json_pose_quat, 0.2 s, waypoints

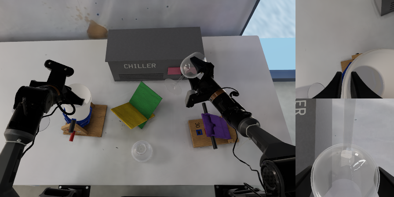R 428 -151 240, 87 49 -8, 12 -4 99, 74. L 336 293 254, 56 12 -82, -27 -91 -32, 10. Camera 6 -18 852, 44 4 -90, 1 -100 -4
{"right": {"position": [0.428, -0.151, 0.240], "rotation": [0.313, 0.398, 0.619, 0.601], "gripper": 0.074}, "left": {"position": [0.336, 0.293, 0.254], "rotation": [0.117, -0.938, 0.177, -0.274], "gripper": 0.010}}

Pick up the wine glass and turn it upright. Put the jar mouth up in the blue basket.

{"right": {"position": [0.392, -0.102, 0.249], "rotation": [0.344, 0.257, 0.685, 0.588], "gripper": 0.063}, "left": {"position": [0.338, 0.292, 0.249], "rotation": [0.117, -0.937, 0.182, -0.275], "gripper": 0.000}}
